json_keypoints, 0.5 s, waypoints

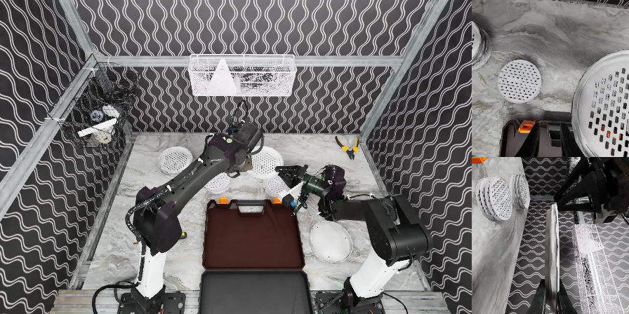R 391 -106 182, 51 86 -2, 1 2 100, 12. L 402 47 202, 51 -1 -86, 8 -99 6, 24. Camera -123 48 879, 64 0 -77, 0 -100 0
{"right": {"points": [329.7, -209.5, 185.4, 390.4, -106.5, 166.7, 390.8, -105.8, 198.2]}, "left": {"points": [340.8, 48.5, 305.0, 403.7, 25.3, 203.0, 400.1, 69.6, 200.4]}}

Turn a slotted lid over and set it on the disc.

{"right": {"points": [326.3, -228.9, 188.5, 380.4, -122.3, 174.0, 390.7, -127.2, 190.4]}, "left": {"points": [420.5, 138.2, 250.7, 461.1, 56.7, 169.5, 453.0, 90.9, 143.0]}}
